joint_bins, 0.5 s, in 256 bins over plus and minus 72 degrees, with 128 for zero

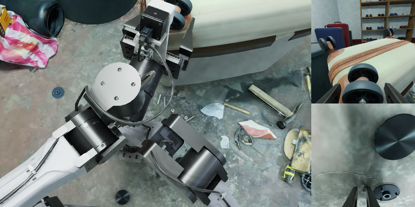R joints 53 130 74 -36 1 -33, 220 60 17, -2 -4 -100, 100 -9 -1, 16. L joints -45 75 66 14 -25 3, 357 -23 521, 94 -34 8, -34 -94 -3, 67. Camera 57 -16 913, 34 2 -94, 6 -100 0

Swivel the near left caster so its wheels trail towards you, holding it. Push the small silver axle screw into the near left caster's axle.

128 128 127 129 128 128 42 128 128 128 128 128 128 169
